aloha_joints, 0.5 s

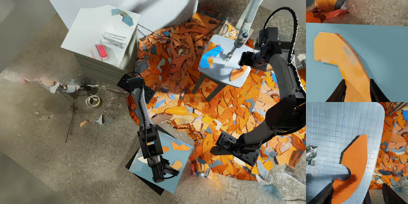R joints 29 103 94 -66 4 12, 349 -133 579, 24 6 -97, 27 -96 1, 76. L joints -133 178 101 6 -23 -49, -278 -79 104, 8 -49 -87, -99 -16 0, 39. Camera -266 35 1420, 24 15 -96, 53 -85 0
[-2.327, 3.112, 1.769, 0.111, -0.403, -0.847, 0.41, 0.503, 1.802, 1.635, -1.157, 0.067, 0.210, 0.81]

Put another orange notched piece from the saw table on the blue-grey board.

[-2.325, 3.107, 1.778, 0.108, -0.428, -0.835, 0.00, 0.503, 1.793, 1.629, -1.151, 0.068, 0.211, 0.83]
